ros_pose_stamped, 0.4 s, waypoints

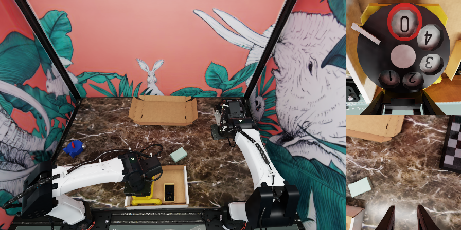R 330 -270 192, 49 8 -87, 18 -98 1, 29. L 95 72 80, -8 -1 -100, 0 -100 1, 53. Camera -126 -58 870, 64 -1 -77, -1 -100 0
right_pose: {position: {x: 0.3302, y: -0.2702, z: 0.1925}, orientation: {x: -0.963, y: -0.087, z: -0.256, w: 0.020}}
right_gripper: {position: 0.0287}
left_pose: {position: {x: 0.0950, y: 0.0723, z: 0.0803}, orientation: {x: 0.999, y: 0.000, z: -0.039, w: 0.005}}
left_gripper: {position: 0.0528}

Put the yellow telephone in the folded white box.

right_pose: {position: {x: 0.3301, y: -0.2702, z: 0.1924}, orientation: {x: -0.963, y: -0.087, z: -0.255, w: 0.020}}
right_gripper: {position: 0.0282}
left_pose: {position: {x: 0.1113, y: 0.0798, z: 0.0880}, orientation: {x: 1.000, y: 0.002, z: -0.004, w: 0.002}}
left_gripper: {position: 0.0303}
